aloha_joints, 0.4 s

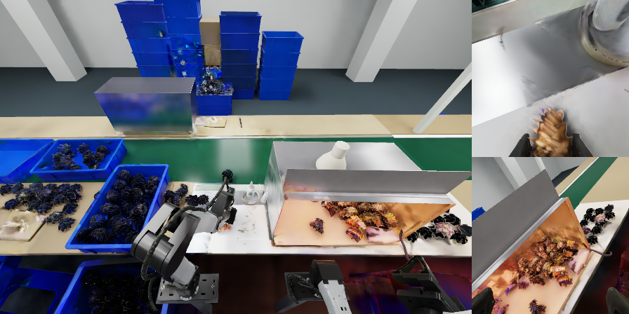R joints -2 8 85 -91 41 36, -55 -340 369, 71 -68 -17, -67 -59 -45, 93. L joints -27 87 26 9 -4 -5, 297 89 20, 59 -23 -78, -36 -93 0, 36. Camera -129 73 805, 71 -2 -71, -2 -100 1
[-0.478, 1.511, 0.456, 0.162, -0.066, -0.086, 0.39, -0.027, 0.138, 1.483, -1.580, 0.723, 0.624, 1.00]

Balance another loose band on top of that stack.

[-0.523, 1.338, 0.511, -0.066, -0.093, -0.115, 0.11, -0.027, 0.138, 1.483, -1.580, 0.723, 0.624, 1.00]
